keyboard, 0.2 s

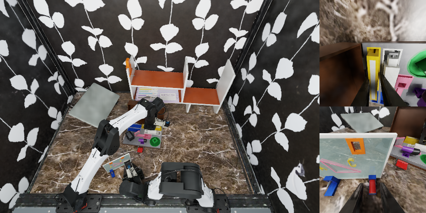R -151 856 299, -43 37 83, 89 0 46, 36. L -37 846 544, 6 99 15, -14 16 -98, 24. Camera 882, 1 76 65, 100 -2 0

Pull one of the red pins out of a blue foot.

R> x36 L> x1
